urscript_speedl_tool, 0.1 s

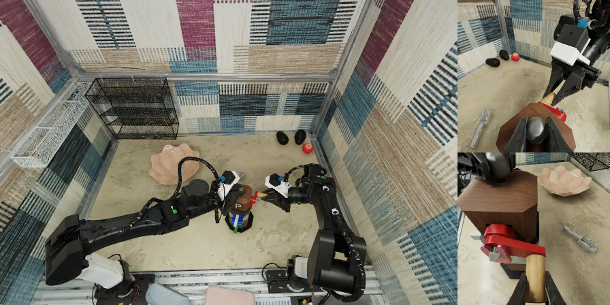R 127 714 383, -85 47 22, 25 -1 97, 19. L 31 643 368, 83 26 49, 51 0 -86, 20. Camera 893, -1 77 64, 100 1 0

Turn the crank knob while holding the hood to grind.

speedl(in_tool([-0.011, -0.060, 0.004, 0.00, 0.00, 0.00]), a=5) # right
rq_move(221) # right
speedl(in_tool([0.001, 0.000, 0.003, 0.00, 0.00, 0.00]), a=5) # left
rq_move(235) # left
